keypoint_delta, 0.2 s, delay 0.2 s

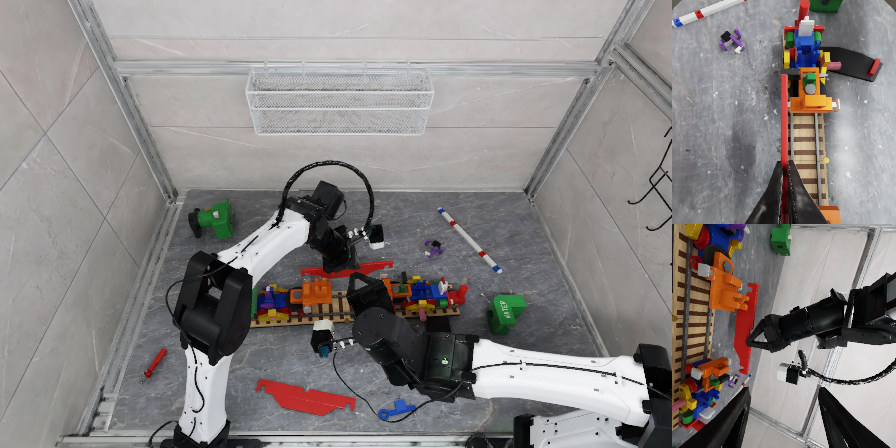R 50 626 357, -30 34 89, -27 -93 26, 64. L 50 750 500, 56 83 5, 7 1 -100, 6. Camera 888, 1 77 64, 100 -1 0

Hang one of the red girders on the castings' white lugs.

R500500500501504499499495501 L500505498500499507501499496
